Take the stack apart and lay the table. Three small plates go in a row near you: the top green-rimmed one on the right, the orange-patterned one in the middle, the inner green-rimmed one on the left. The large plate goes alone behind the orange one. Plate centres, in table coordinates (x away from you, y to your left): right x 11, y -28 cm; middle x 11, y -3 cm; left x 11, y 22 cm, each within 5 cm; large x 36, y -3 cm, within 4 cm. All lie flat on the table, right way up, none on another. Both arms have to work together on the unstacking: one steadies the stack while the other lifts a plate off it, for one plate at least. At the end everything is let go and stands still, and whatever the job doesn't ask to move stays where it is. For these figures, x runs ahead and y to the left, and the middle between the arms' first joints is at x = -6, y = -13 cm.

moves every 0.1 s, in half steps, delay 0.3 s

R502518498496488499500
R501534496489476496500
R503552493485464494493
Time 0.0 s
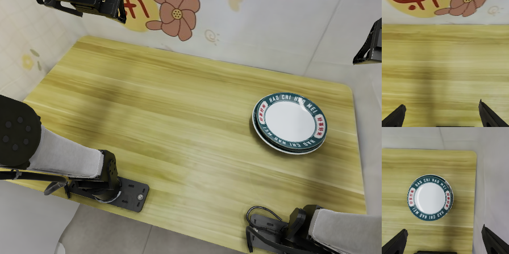C559 R587566322509589544597502476092 L455566355510588546597502475092

R503558495483454493493
R506564497483450493492
R504564501483446493495
R504564499483444493493
R504564499485444492495
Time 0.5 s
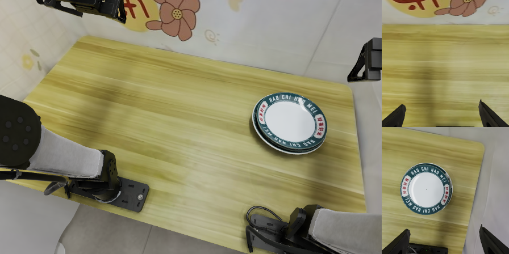C559 R588576320504594534600497495083 L455566355510588546597502475092

R506564497485444492494
R507564495483446493500
R509566492482446491493
R511568492482446491495
R514572488480446491494
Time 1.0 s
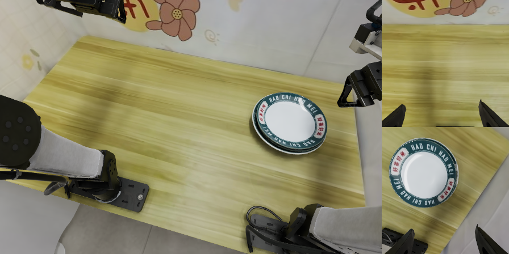C559 R587590319497598521596496528073 L455566355510588546597502475092

R516576485480444491500
R517574481482450491495
R519564479487458492500
R519552481489468494500
R518540483491476495500
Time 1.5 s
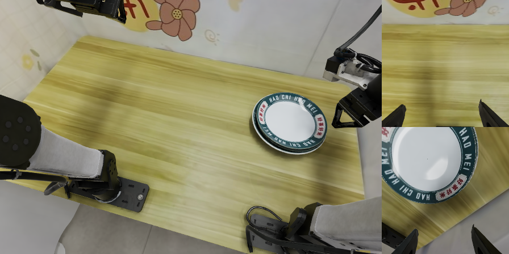C559 R589605316497600507582498558063 L455566355510588546597502475092

R514534486493480497500
R512528488495484497500
R511524490496488499500
R509522492496490499500
R509522492496492499500
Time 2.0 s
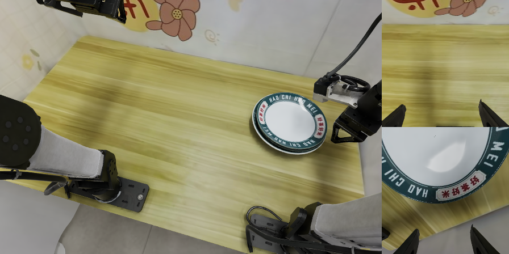C559 R591613313499600502572500570062 L455566355510588546597502475092

R509522492496492499500
R511522492496492499500
R509516494498494500500
R505512495
R504508497
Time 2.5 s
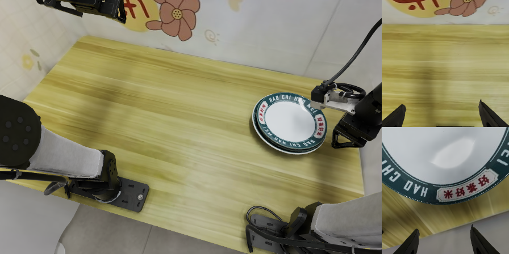C559 R592617311500600499568501574062 L455566355510588546597502475092

R504506499
R504504499
R504504499
R502504500
hold
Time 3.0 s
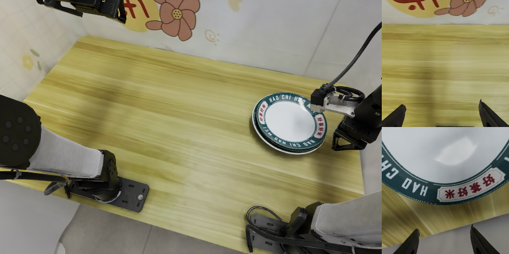C559 R593618311499600499567501575062 L455566355510588546597502475092

hold
hold
hold
hold
R498520500
